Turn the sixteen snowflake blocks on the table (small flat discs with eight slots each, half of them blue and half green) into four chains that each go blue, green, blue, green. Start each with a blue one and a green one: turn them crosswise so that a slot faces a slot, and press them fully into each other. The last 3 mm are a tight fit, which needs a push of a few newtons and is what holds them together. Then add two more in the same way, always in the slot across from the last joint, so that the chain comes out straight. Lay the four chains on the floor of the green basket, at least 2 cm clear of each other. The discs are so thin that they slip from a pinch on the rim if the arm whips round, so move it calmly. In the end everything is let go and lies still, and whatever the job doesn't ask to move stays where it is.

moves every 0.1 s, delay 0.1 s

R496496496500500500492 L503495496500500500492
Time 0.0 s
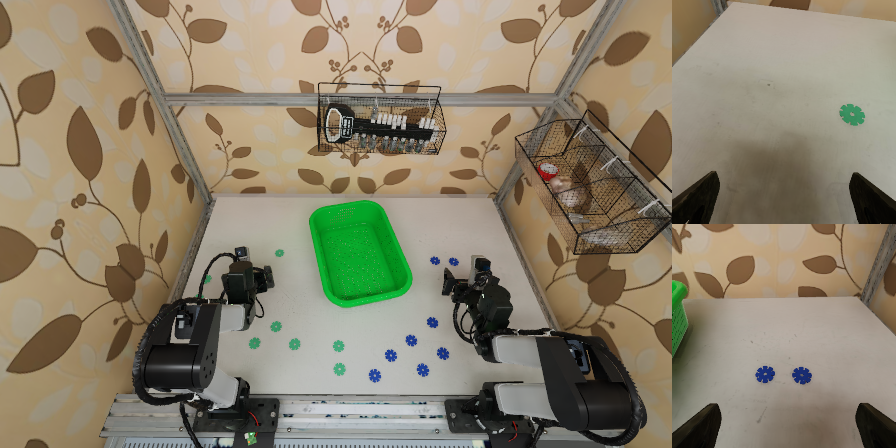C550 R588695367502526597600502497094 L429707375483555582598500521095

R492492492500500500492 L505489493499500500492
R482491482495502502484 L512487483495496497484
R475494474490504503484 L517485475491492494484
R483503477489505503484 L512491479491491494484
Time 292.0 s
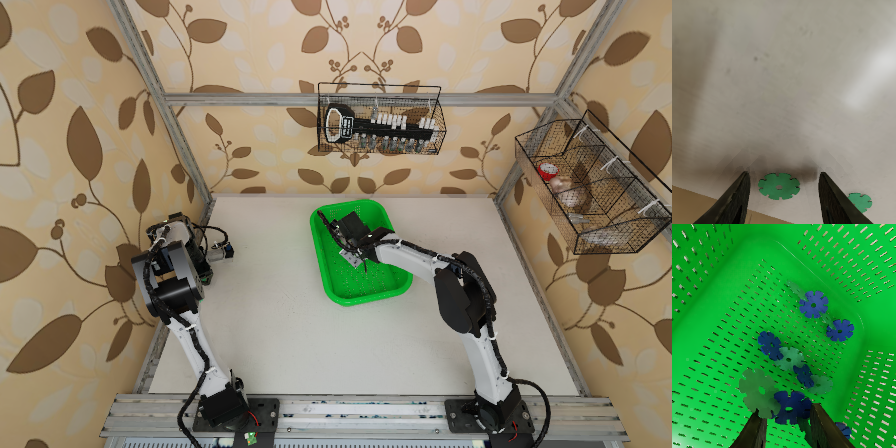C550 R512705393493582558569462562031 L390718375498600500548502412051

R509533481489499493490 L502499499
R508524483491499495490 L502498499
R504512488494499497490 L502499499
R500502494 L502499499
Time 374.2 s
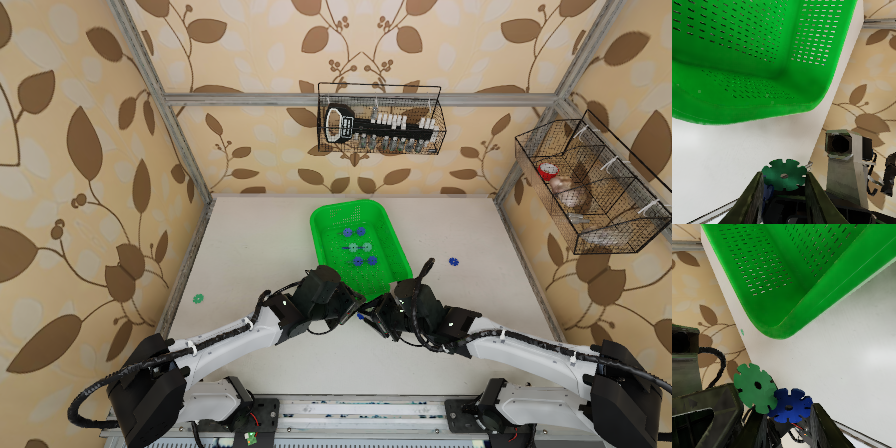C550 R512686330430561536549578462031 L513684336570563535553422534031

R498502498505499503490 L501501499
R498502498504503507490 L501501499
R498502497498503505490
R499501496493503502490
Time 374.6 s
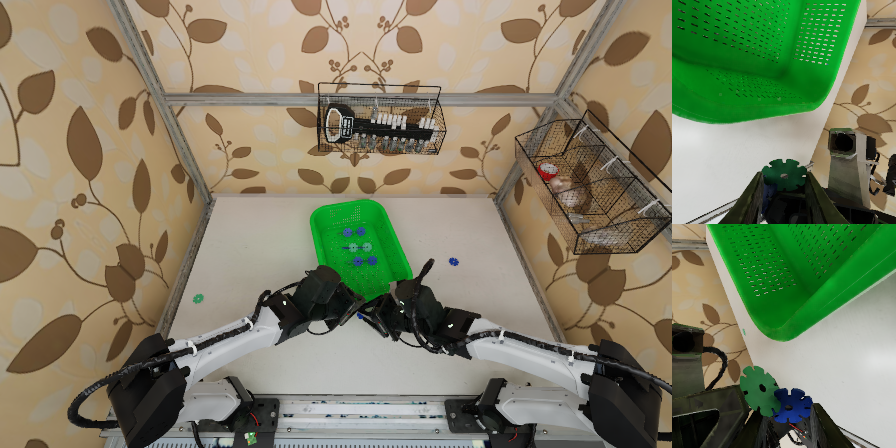C550 R511686331428559538548581465031 L513684336569564534554423534031

R499501496494499499490 L502499501
R500501497496494498490 L502499501
R499501497499497497490
R499502496501501496490
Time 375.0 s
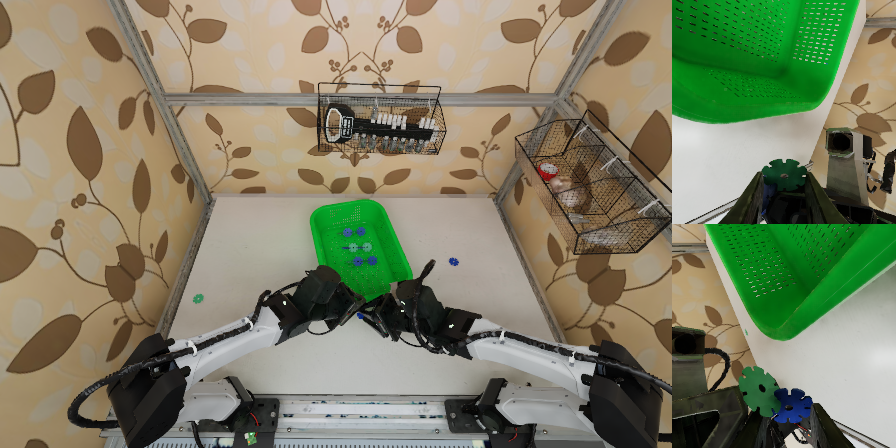C550 R512685331428559536546580462031 L513684336570563534553422534031

R498502496501500497490
R499502498500499498490
R500500498
R500498497
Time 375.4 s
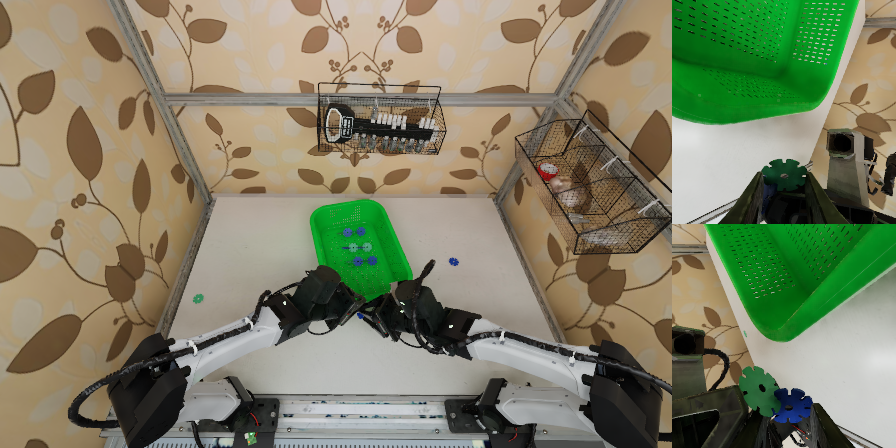C550 R512686331429559538547580463031 L513684336570563534553422534031

R500498497
R500498497
R499498497
R499498497
R499498497
R499498496
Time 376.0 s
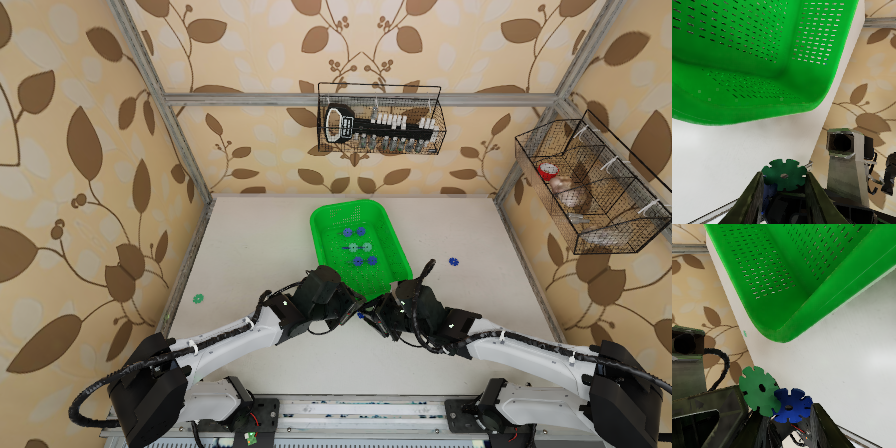C550 R512686331429559538547580463031 L513684336570563534553422534031

R499499496
R499499497
R499499497
R499499497
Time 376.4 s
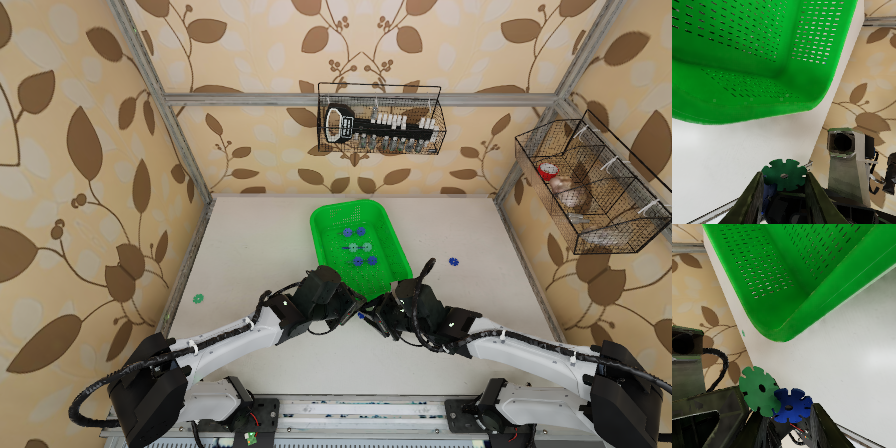C550 R512686331429560537548579463031 L513684336570563534553422534031

R498499497
R498499498
R499499498
R499499499
R499499499
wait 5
R500500497
R500501495
R501503494499500500490
R501505492
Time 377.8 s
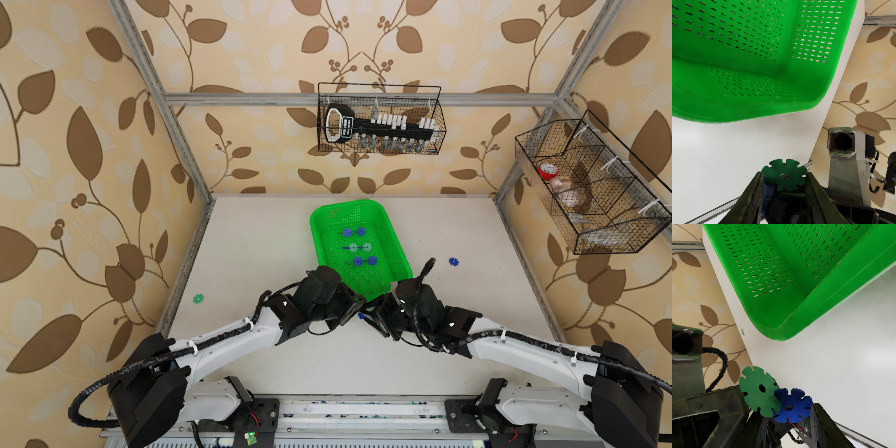C550 R512685330429560537549579463031 L513684336570562534553422534031

R501505493
R501506494 L499501501
R501506494498500500514 L499501502
R501506494498500501512 L499502502
